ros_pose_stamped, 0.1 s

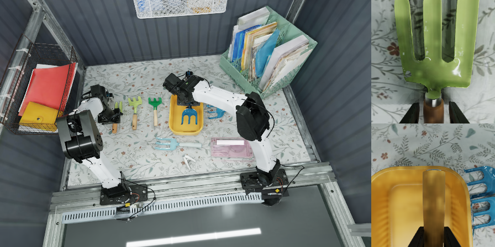R 377 -25 114, 48 -15 -86, -18 -98 8, 19. L 358 361 20, 20 1 -98, 0 -100 -1, 34. Camera -163 38 922, 46 -3 -89, -10 -99 -2
right_pose: {position: {x: 0.3767, y: -0.0253, z: 0.1137}, orientation: {x: 0.962, y: -0.077, z: 0.253, w: 0.060}}
right_gripper: {position: 0.0192}
left_pose: {position: {x: 0.3576, y: 0.3610, z: 0.0196}, orientation: {x: -0.995, y: 0.003, z: -0.100, w: 0.005}}
left_gripper: {position: 0.0335}

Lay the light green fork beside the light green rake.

right_pose: {position: {x: 0.3765, y: -0.0326, z: 0.1036}, orientation: {x: 0.962, y: -0.079, z: 0.249, w: 0.082}}
right_gripper: {position: 0.0000}
left_pose: {position: {x: 0.3661, y: 0.3592, z: 0.0277}, orientation: {x: -0.993, y: 0.003, z: -0.116, w: 0.000}}
left_gripper: {position: 0.0341}
